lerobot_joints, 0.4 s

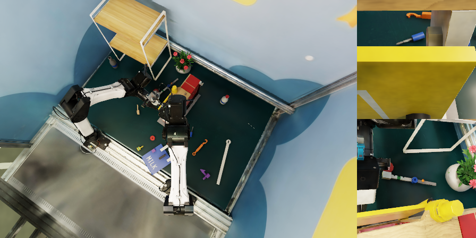R joints 34 95 99 -47 -15 -45, 358 -18 296, 46 58 -67, 88 -22 41, 37. L joints -17 110 70 -21 62 58, 342 42 112, -7 -91 -41, -100 7 1, 17. Camera 183 -180 1007, 18 11 -98, 53 -84 1
{"right_j1.pos": 33.6, "right_j2.pos": 94.8, "right_j3.pos": 99.2, "right_j4.pos": -47.3, "right_j5.pos": -14.7, "right_j6.pos": -45.4, "right_grip.pos": 40, "left_j1.pos": -17.0, "left_j2.pos": 110.0, "left_j3.pos": 69.8, "left_j4.pos": -21.1, "left_j5.pos": 61.9, "left_j6.pos": 58.4, "left_grip.pos": 18}

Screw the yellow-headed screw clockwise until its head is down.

{"right_j1.pos": 20.7, "right_j2.pos": 105.5, "right_j3.pos": 106.0, "right_j4.pos": -41.1, "right_j5.pos": -47.5, "right_j6.pos": -45.3, "right_grip.pos": 45, "left_j1.pos": -16.8, "left_j2.pos": 109.6, "left_j3.pos": 69.6, "left_j4.pos": -21.1, "left_j5.pos": 62.3, "left_j6.pos": 58.2, "left_grip.pos": 0}
